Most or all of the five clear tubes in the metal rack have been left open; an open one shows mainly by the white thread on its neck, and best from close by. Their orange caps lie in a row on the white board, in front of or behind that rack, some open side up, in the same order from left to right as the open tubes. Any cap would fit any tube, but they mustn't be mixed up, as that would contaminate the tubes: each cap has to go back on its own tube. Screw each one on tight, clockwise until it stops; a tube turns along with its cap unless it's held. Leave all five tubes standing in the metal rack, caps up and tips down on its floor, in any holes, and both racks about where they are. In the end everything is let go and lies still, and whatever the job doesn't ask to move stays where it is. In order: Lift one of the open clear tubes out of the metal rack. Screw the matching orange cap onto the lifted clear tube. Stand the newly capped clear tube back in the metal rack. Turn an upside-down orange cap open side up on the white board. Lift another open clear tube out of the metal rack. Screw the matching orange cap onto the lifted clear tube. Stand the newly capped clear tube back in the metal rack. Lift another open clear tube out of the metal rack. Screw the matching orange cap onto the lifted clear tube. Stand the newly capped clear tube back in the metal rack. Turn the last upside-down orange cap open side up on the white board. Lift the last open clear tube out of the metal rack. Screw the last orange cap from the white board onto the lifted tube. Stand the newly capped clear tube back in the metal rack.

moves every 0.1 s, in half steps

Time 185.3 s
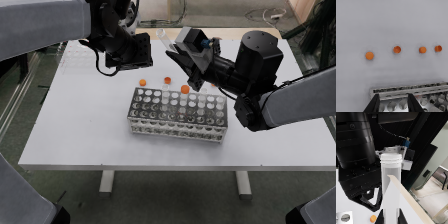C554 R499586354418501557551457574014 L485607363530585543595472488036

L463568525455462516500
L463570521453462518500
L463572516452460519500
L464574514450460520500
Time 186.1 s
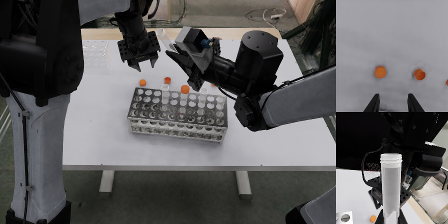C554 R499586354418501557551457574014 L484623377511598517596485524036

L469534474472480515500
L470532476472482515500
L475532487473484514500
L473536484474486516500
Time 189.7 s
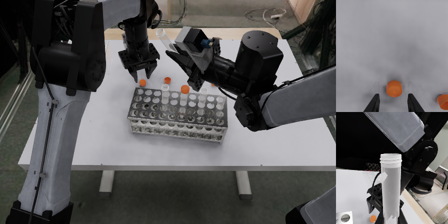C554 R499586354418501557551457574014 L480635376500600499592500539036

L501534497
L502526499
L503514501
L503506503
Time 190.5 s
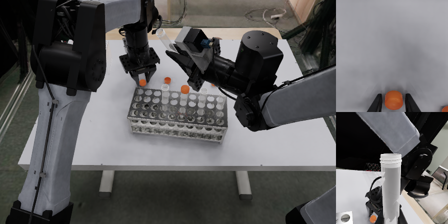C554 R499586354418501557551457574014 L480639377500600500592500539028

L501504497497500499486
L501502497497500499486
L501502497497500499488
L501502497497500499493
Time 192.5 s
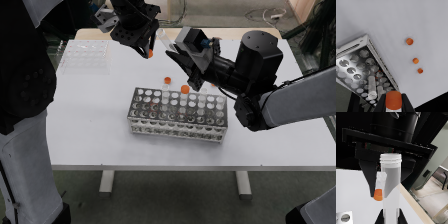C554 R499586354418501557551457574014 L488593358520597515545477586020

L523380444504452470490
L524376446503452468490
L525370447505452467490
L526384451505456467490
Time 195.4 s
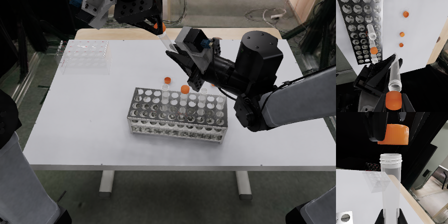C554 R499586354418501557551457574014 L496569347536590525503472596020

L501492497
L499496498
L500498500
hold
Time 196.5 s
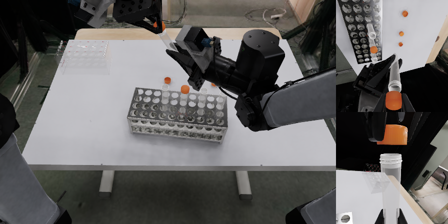C554 R499585353418501557551457574014 L495568347536590526503471596020

R498486495
R497482493
R495478494
R493482494
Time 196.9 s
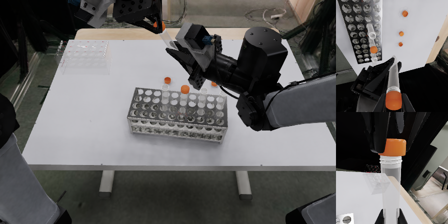C554 R499583352418501557551457575014 L495568347536590526503471596020

R492482497
R492480497
R490476498
R493476499
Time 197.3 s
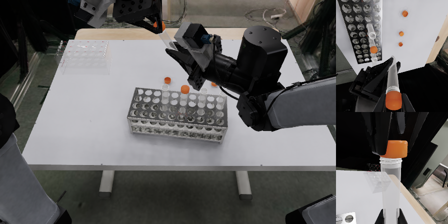C554 R499583352418503558551458575014 L495568347536590526503471596020

R492476501
R491476500505498502490
R492474501505498502490
R494474501506498504490 L500500500516542512490
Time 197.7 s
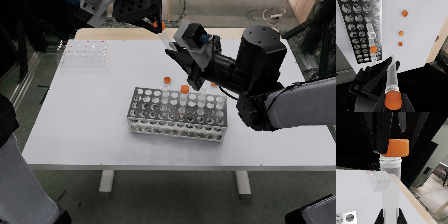C554 R499583352418504558551458575014 L495568347536590526503471596020

R494472501508498503490 L500500500533582525490
R494472501508498503490 L500500500547616536490
R494474501508498503490 L500500500554634542490
R493478499505498502490 L502500499559644544490
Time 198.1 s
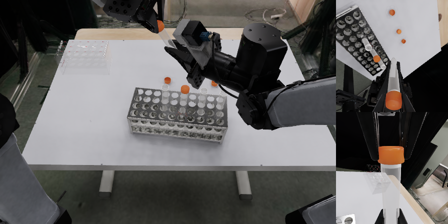C554 R499582352418503558551458575014 L495568347536590527545458579020

R497486499 L504502498560650546490
R497490499 L504504498560652546490
R497490499 L502504499560652546490
R498490501 L502504499560652546490
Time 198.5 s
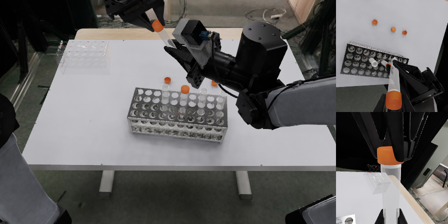C554 R498581352418503557551458575014 L495568347536589527592461507020

R498490501 L503504497561654548490
R500492500 L505504496561654548490
R503494501 L503504497561654548490
R503496501 L502504499561652548490
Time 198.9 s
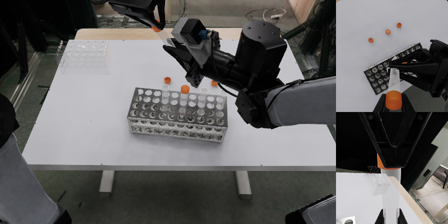C554 R498581352418502557551458575014 L495568346536589527576488436020

R503496501 L502504499561652548490
R503496501 L502504499561652548490
R503496501 L502504499561652548490
L500506500561654548490
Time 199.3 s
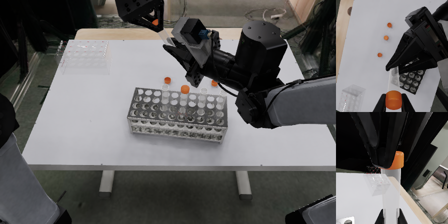C554 R498580352418502557551457575014 L495568346537589526514522404020

L500506500561654549490
L500506500561654549490
R500500500500500500490 L500500500500500500490
R500500500 L500500500500500500490
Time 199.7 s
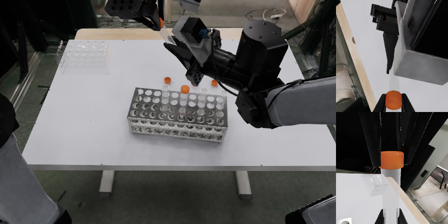C554 R498580352419501558552456573014 L495567346537589527470539413020

L500502500495490498490
hold
hold
L500502500503510503490
L500502500507516506490
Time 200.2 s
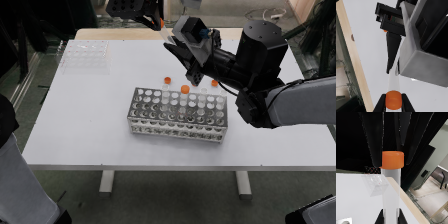C554 R498580352419501558552456573014 L495567346537589527472538412020

L500502500508520508490
L500502500510522507490
L500502500507518506490
L500502500504514505490
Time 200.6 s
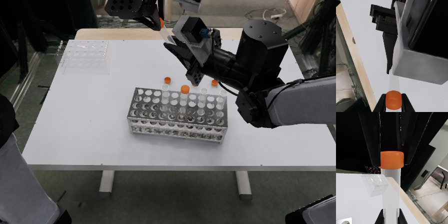C554 R498580352418501558552456574014 L495567346537589527467540415020

L500502500504512505490
L500502500504512505490
L500502500504512505490
L500502500504512505490
L500502500504510505519
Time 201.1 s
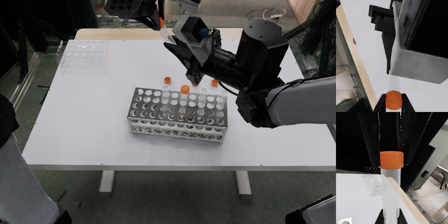C554 R498579352418501558552456574014 L495567346537589527464541416022

L500502500503508503519
R500504500 L500504500501502502514
R504516505497504497490
R505524506494506496490 L502502499497494497500
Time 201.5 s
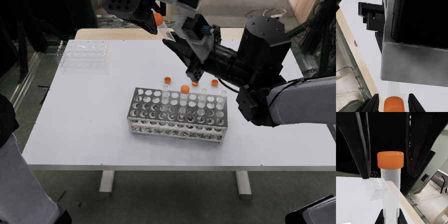C554 R498576352417498556551455573014 L495567347537589527458542419038

R505524506494506496490 L502502499497494497500
R504524505494504496490 L501502497486472489500
R503524503494504496490 L502502499477450482500
R502524504494504496490 L502502499470432476500
R501522502495502498490 L502500499466424473500
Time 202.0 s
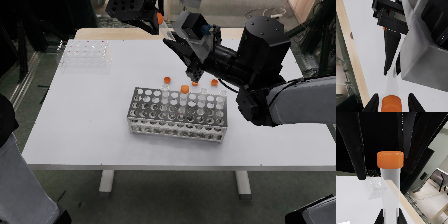C554 R498577352418499557551455573014 L495567346537589527475537411038

R500520500 L507496501473442464500
R499514498 L512494503483462457500
L516490502491478451500
L513472505501486447500
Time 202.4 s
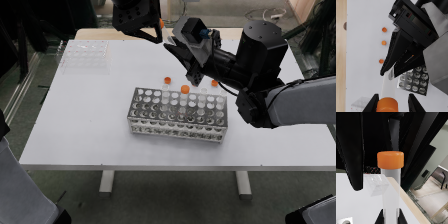C554 R498580352418501558551456574014 L496572346542588524501525403038

R499496498 L516460506506492445500
R499496498 L520460506509494446500
R499496498 L522464505509496446500
R499496498 L522464505507498447500
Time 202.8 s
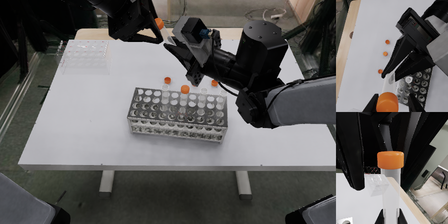C554 R498580352418501558551456574014 L496572346560576526514522404038

L516466506509498450500
L511468506509496452500
L511468504508498464500
L512462503510500474500
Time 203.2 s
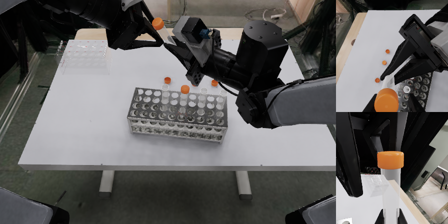C554 R498580352418501558552456574014 L496572346570565529521519404038

L513458505512502482500
L509466500510502487500
L505472498507502490493
L504474498505502491493
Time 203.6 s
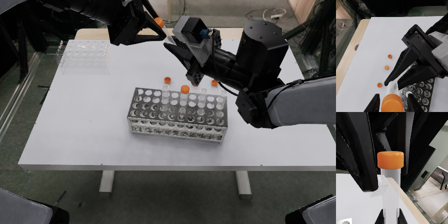C554 R498579352418501558552456574014 L497570347573562530522521405036

L503480497503502492486
L502486499504502494486
L500492500503500497486
L502496499502502499488
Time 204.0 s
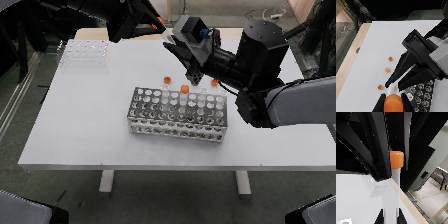C554 R498579352418500557551456573014 L497568347575559531522521405020

L502498499500502500493
L502498499500502500493
R500504500497502499531 L502498499500502500493
R500502500497502499531
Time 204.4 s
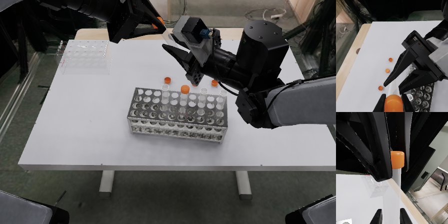C554 R498579352418500557551456574033 L498568346575558530522521405020

R501502502497502499521
hold
R503498501
R503496501
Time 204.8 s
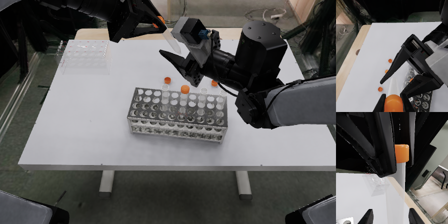C554 R498580352418502558551457574044 L498567346576558530521521405020

R505494498 L481510511492488506490
R508494494 L464522518482480508490
R510494493 L460534518474468511490
R513496494 L463546514467460515490
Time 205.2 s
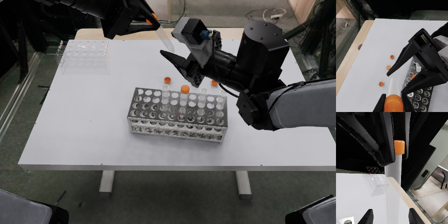C554 R498580351418501558552456574044 L494568348572561533528517406020

R515498494 L470554507462454517490
R516500491 L471558504462450517490
R516498493 L472558501463448516490
R514498492 L472558501464446518490
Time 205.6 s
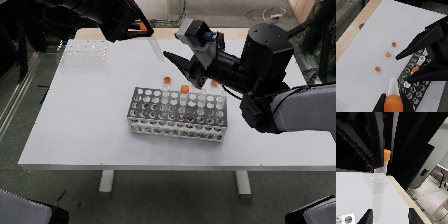C554 R500580350419501559552457573044 L491572349561570537547506412020

R514498492 L469562499466444517490
R513498490 L468562497469442518490
R513498490 L465562496471440517490
R513496490 L465556496475438518490
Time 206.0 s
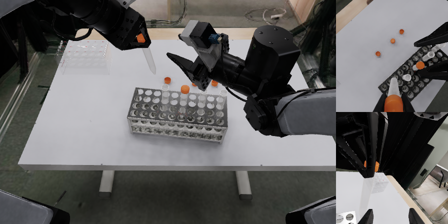C554 R502580349419501559553457573044 L489578348549578538564498423020

R513498490 L466550498481440517490
R511498491 L466546498485446515490
R509500491 L467538499490452513490
R506500495 L471524500496464511490
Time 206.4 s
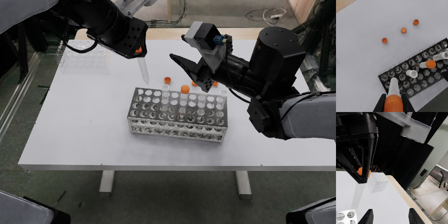C554 R503579348419501559553456573044 L486585348535585540580496440020

R506500495 L476520500498468510490
R506500495 L480518500500470509490
R508500494 L480522500500468509490
R508498494 L478524501500468509490
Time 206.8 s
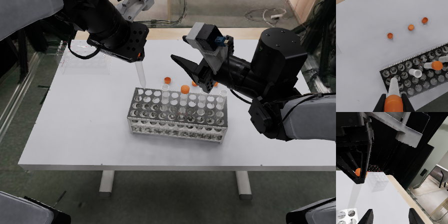C554 R504580348419501559553457573044 L484587347527587542587496451020

R508498494 L479520503501472508490
R505498496 L484512503503480507490
R503498497 L488508503503486507490
L491504504505490506490
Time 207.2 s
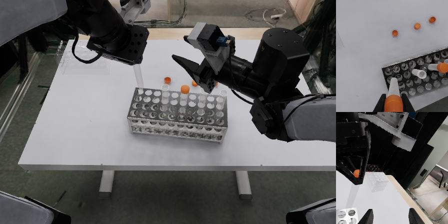C554 R505579347419501559552456573044 L483589347522588542591497458020

L491504504505492506490
L491504504504492505490
L491504504504492505490
L494504501504494505490
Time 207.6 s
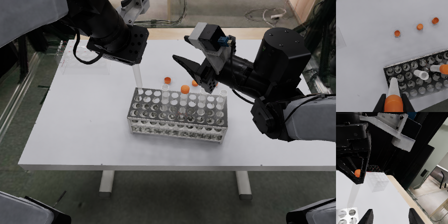C554 R505579347419501558552456574044 L482589348520588544592499460020

L496502500
hold
hold
hold
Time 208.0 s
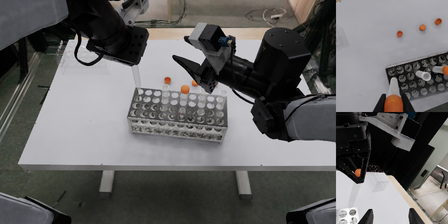C554 R505579347418501558552456574044 L482589348518587545592501461020

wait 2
L500508500491502504490
L501516502486502508490
L501526502486502508490
L501536502488502508490
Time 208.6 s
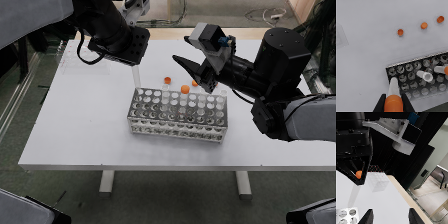C554 R505579347418501558552456574044 L482591348517589543592501461020

L501540497491502504490
L501546497493502503490
L502552499493502503490
L503550503
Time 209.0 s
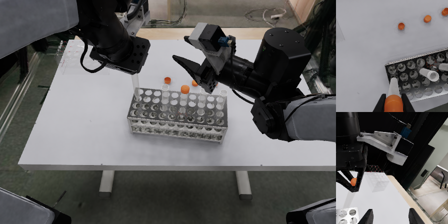C554 R505579347418501558552456574044 L481596347516590540592501461020

L505550506
L504554505
L504550505
L505544506
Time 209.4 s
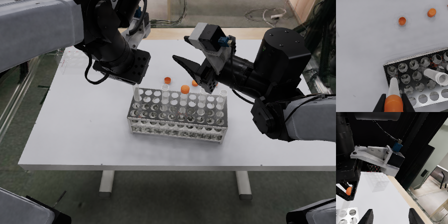C554 R505579347418501558552456574044 L481603346515591539592501461020

L506534508
L505530506
L504530505
L503530501
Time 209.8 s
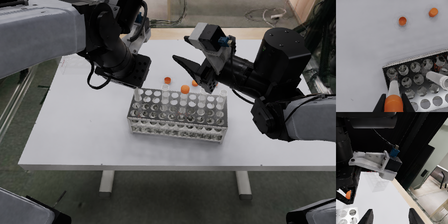C554 R505579347418501558552456574044 L481606347516590541592501461020

L503524501495502502490
L503520501495502502490
L503516503495502502516
L503516503495502502516
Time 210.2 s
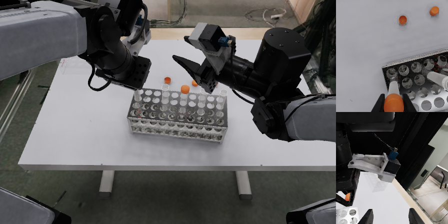C554 R505579347418501558552456574044 L481607347516590540592501461029

L503514501495502502512
L503514501
L503508501
L503502501
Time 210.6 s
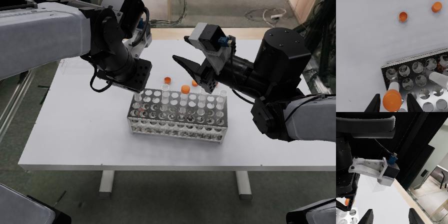C554 R505579347418501558552456574044 L481609347515591538592501461034

R501500488502488499500 L504472505
R501498478504476498500 L505442506
R500498465504466498500 L517448528494514505500
R494496457505458498500 L528474542484526514500
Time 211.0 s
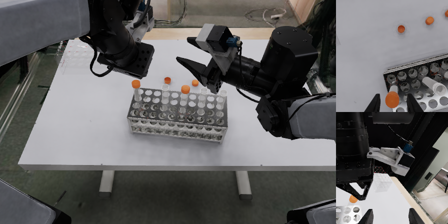C554 R507579345414501551546456577044 L483600352516590541591502459034

R490494454505456498500 L532526547473536518500
R489494457505456498500 L530558539470540520500
R489492465505464498500 L521554517474534516500
R489492470505466498495 L521550517477532512500
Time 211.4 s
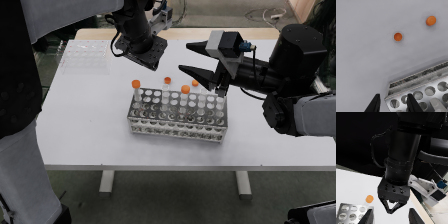C554 R506578339406500535531455583043 L488608362512595528583505445034

R490494474504468498495 L523548523481532511500
R492498477504468498500 L526552530480532509500
R495498478501468497500 L526566528478532510505
R495498478504468498500 L527568525478532510505
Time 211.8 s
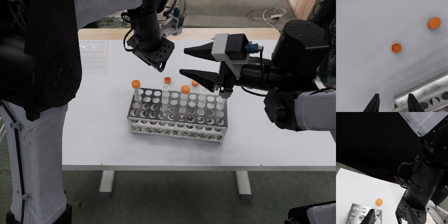C554 R506578335402500522520454586039 L492616370510598520575506434038

R497496477504470498500 L525564522479532507500
R497500484502476499500 L517546510483526505500
R496498486502480499500 L514538502482522504500
R496498491502482499500 L512530501482520504500
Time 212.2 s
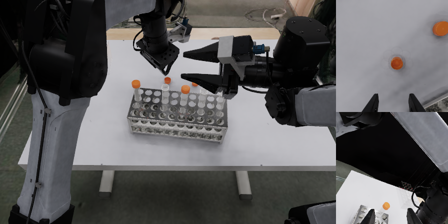C554 R506578332401500512511453588039 L495624375508599514567505426039

R497498493502484499500 L515528504484518503500
R498498496502486499500 L511532495482516504500
R499500498499488498500 L507530486482514504500
R498500501499490498500 L504526485484512503500
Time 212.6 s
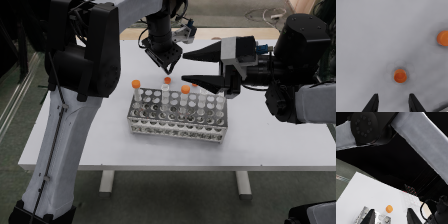C554 R506577330400500506505451587039 L498627379507599510561504421039

R498502501499490498500 L504522485486510502500
R498502501499492498500 L506520489486510502500
R498502501500492500500 L506522489486508502500
R499500503498492501500 L505522487486508502500
